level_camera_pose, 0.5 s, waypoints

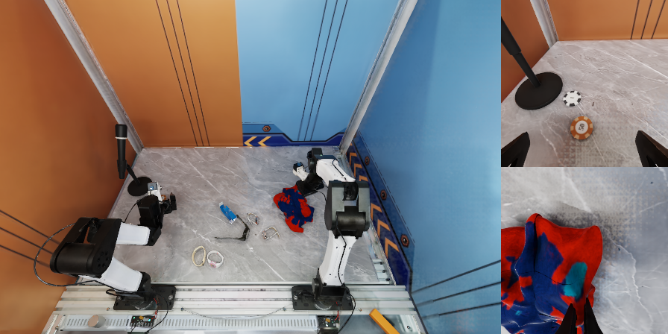R 225 808 527, -13 98 12, 91 7 40, 8. L -409 792 505, -28 38 88, 96 12 25, 99. Camera 876, -1 76 65, 100 1 0
R556702382487598512591507540008 L398698376472538588596512525099

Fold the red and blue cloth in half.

R557701382489599511591506542000
